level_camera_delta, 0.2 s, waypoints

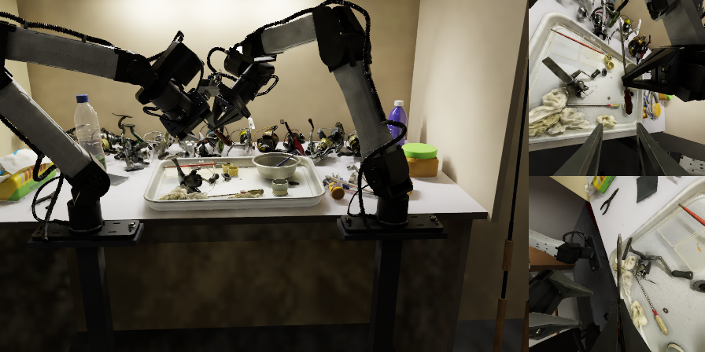R -126 299 1188, -64 66 -38, 29 67 68, 3. L -140 289 1109, 37 63 68, 76 -63 17, 44. Camera 470, 0 34 94, 100 0 0

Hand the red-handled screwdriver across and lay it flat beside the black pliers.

R491473504499502512497 L513487517509498492499
